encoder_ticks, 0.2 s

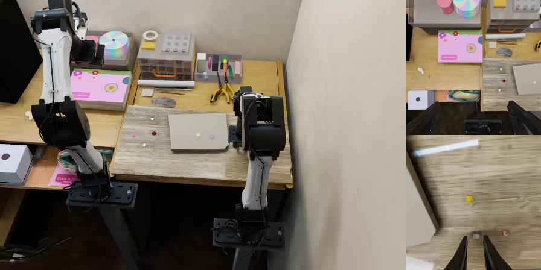R joints 5 102 59 -45 1 5, 288 -151 23, 3 0 -100, 20 -98 1, 24. L joints 14 78 98 -84 6 12, 258 343 315, 44 11 -89, 22 -98 -1, 95. Camera -445 -221 1056, 58 17 -80, 28 -96 0
2099,3210,2714,1534,2054,2101,24,2203,2931,3162,1090,2112,2185,95

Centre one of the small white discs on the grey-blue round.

2099,3230,2708,1538,2054,2101,24,2203,2931,3162,1090,2112,2185,95
